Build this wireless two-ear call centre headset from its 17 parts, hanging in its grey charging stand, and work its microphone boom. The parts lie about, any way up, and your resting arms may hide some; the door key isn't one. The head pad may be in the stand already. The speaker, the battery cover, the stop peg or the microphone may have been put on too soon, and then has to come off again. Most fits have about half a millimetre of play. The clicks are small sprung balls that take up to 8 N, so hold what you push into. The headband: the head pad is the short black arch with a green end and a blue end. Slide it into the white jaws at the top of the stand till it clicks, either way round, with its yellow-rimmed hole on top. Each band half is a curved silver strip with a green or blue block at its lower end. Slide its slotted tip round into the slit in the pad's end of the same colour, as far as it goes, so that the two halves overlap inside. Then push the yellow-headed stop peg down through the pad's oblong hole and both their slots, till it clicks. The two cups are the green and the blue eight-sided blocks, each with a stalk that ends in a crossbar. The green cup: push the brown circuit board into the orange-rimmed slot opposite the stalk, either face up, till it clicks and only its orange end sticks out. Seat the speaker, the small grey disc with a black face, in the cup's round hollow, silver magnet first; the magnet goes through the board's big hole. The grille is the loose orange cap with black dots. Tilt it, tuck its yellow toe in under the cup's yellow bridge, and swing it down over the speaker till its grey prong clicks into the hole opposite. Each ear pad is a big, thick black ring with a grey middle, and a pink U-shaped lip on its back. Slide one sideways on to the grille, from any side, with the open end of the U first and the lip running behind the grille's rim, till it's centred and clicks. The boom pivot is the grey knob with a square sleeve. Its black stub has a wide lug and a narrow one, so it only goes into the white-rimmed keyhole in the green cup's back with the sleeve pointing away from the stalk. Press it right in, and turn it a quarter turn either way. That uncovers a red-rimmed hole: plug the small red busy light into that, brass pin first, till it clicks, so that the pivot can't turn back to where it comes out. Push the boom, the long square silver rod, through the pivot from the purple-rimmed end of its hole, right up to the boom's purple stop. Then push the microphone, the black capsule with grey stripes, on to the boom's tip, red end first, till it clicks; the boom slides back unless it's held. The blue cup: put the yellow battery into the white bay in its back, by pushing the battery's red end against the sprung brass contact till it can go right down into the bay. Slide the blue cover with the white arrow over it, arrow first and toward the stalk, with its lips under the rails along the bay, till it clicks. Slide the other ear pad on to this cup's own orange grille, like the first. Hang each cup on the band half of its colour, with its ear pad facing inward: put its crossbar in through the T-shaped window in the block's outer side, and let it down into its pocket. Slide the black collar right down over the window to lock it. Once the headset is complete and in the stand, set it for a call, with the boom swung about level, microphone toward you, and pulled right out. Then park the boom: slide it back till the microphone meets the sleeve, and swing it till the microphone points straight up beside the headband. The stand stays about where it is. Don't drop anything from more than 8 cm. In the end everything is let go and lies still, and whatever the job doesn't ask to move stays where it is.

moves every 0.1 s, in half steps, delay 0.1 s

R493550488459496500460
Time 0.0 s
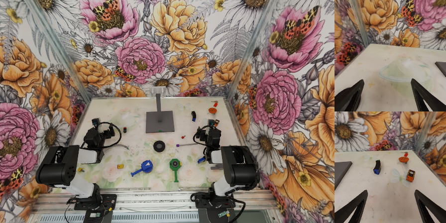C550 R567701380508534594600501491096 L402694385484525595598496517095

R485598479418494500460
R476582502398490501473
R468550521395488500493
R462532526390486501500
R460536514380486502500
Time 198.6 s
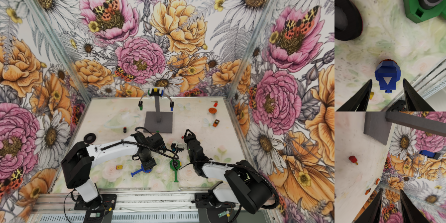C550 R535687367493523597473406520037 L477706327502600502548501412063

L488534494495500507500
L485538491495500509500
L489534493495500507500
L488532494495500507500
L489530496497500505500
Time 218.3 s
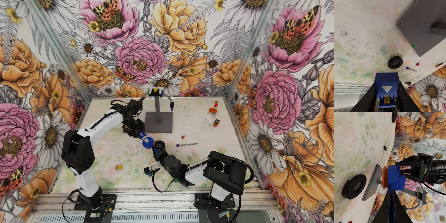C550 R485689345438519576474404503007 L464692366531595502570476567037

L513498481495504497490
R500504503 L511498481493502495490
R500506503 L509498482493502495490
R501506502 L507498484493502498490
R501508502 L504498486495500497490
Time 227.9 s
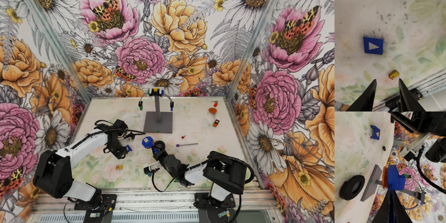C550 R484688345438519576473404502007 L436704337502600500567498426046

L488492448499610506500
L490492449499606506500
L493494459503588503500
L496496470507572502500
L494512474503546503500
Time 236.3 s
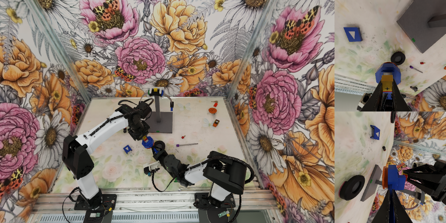C550 R484688345438518576473404502007 L469684357514599509574484565019

L497496500
hold
hold
hold
hold
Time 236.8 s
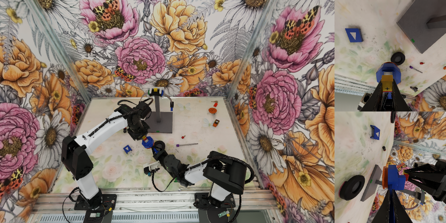C550 R484688345438518576473404502007 L468683357514599510574483565019

L504502502502498499490
L508504504503496497490
L508506504503496495490
L507506505503496495490
L507504502503496495490
L508504501503496495490
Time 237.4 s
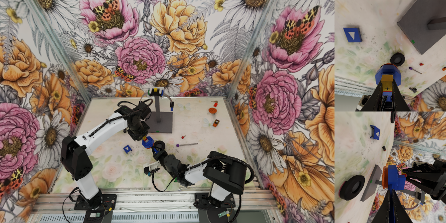C550 R484688345438518576473404502007 L468685357515598511572482567019

L506506498
L506506495
L506504498
L506500501
L506498501
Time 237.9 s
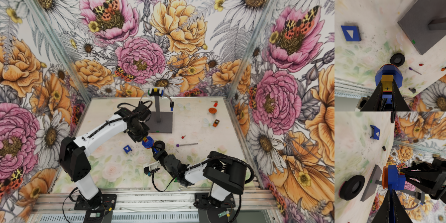C550 R484688345438518576473404502007 L469686357515598512571480567019

L504498499
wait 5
L503502500
L504504499497500497490
L504504499
L506506498
L506506498
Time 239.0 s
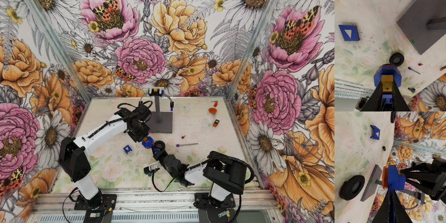C550 R484688345438518576473404502007 L469686357516598513571479567019

L507506497
L507506497
L506506495
L505506496
L505504496
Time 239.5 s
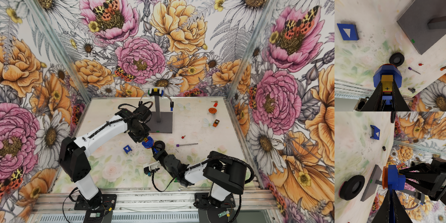C550 R484688345438519576473404502007 L470687356516598513571480568019

L503502497
L503500497
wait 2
L507500492496502495490
R500502500 L510500490495504494490
L511500486495504494490
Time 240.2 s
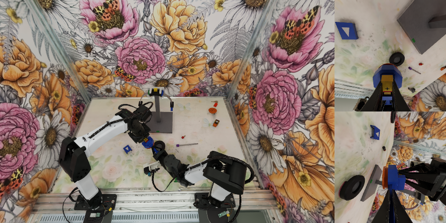C550 R484688345438519576473404502007 L470687356518598512571479568019

L511498486496504495490
L513498484496504495490
R501502502 L515498480493504495490
L516498479492504493490
L516498479491506492490
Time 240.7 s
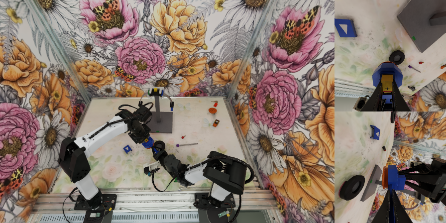C550 R484688345438519576473404502007 L471687355519598511571479567019

R500502503500502500494 L517498476487506490490
L518498475486508489490
R498500501 L515498477484508487490
R498498501 L516498479482508484490
R498496501501502502494 L518500478479510484490
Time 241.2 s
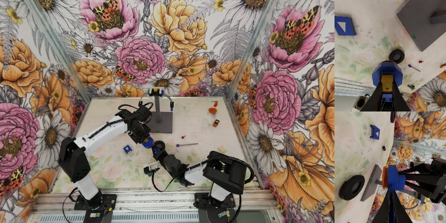C550 R484688345438518576474404502007 L472687355521597509570478568019

R497494503 L518502478478510482490
R497492503500500503493 L518502478476512483490
R497492503501500504494 L518504478476512483490
R496490501 L517506476475512485490
R496488501 L518506478475512485490
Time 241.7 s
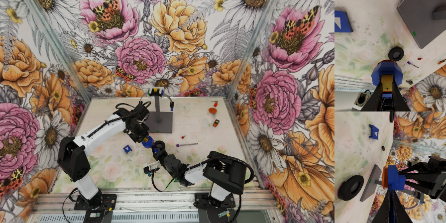C550 R484688345438518576474403501007 L471687355528596504570477568019

R496488501 L518506478476510486490
R496488501 L518506478478510489490
R496488501 L518506478482510491490
R497488503 L517504476484508493490
R497488503 L517504476484508493490
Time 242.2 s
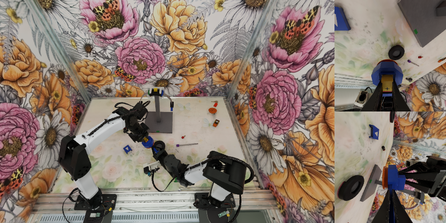C550 R484688345438518576474403501007 L472687355530595500570478567019

R496488501 L517504476484508493490
R496486501 L515502477487506493490
R495484504502500506494 L515500477488506492490
R494482502503500507494 L515498477489504493490
R494482502503500507494 L515498477489504493490
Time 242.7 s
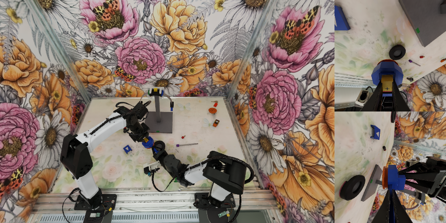C550 R484688345438519576473404502007 L472688355530595497571479567019

R494478502503500507494 L513500481491504495490
R494474502505500509494 L510502487491502495490
R493472501506500511494 L508504488492502496490
R493468501507500512494 L507508492495500497490
R491464502507500515494 L503510497
R490460500507500515494 L502512499497500500490
R490460500507500515494 L502512499
R491460502507500515494 L502512499
R493460503507500515494 L502512499
R491462502507500515494 L502512499
R491460502507500515494 L502510499
R490460500507500515494 L502510499
R491460502507500515494 L502510499
R491462502507500515494 L500508497
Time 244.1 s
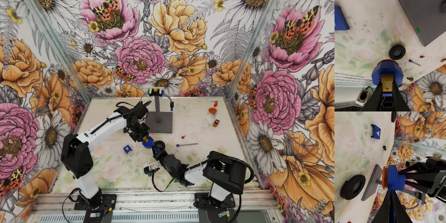C550 R485689345439519577473404502007 L472688355531595497572479567019

R493462503507500515494 L499508498
R491462502507498515494 L499510496
R505516493498498494494 L484502513504496505490
R516572485486496473494 L470496530512492508490
R516566485488496476494 L473498527512492508514
R514560486490498478494 L479498522509494508510
R514552489491498479494 L484498515508496507508
R513546494492500483494 L483500511506496508500
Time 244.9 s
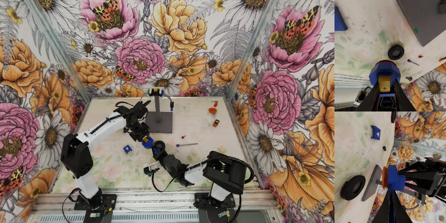C550 R484689345438519576473404503007 L472688356532595497571478567028

R512540493493500485494 L484496505503498507500
R511536494494500487494 L482492499502498509500
R509528495496500488494 L483484498501500507500
R507522497497502493494 L485478497499500506500
R507514499498502494494 L487476497500500503500
R507512499499502496494 L492478499
R509518498498502494494 L490484503
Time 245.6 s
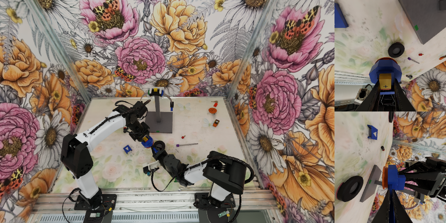C550 R484687345438517577476403502007 L472686354533594495572479567028

R509520498497502493494 L488488507
R509522498497502493494 L486492509504498505500
R507524497495502491494 L486494509504498505500
R509524498495502491494 L486494509504498505500
R507526497495502491494 L486494509505498506500
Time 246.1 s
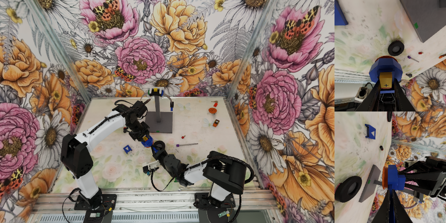C550 R484686345438516577477403501007 L473685354534594494572478566028

R509526498497500490494 L486496509505498506500
R510526497497500490494 L488498507505498506500
R509526498497500490494 L488498507505498506500
R509526498497500490494 L491498505504498505500
R509526498497500490494 L492498506504498505500
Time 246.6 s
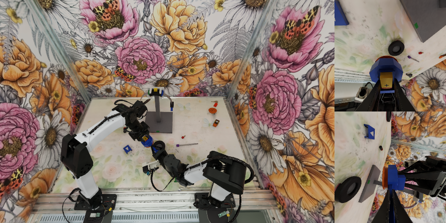C550 R484686345438515577478403501007 L472684354533594494572479566028

R507526497497500490494 L495498507
R507526497497500490494 L497498505
R507528497496500488494 L499496506
R507526497497500490494 L503496503
R507526497497500490494 L503496503
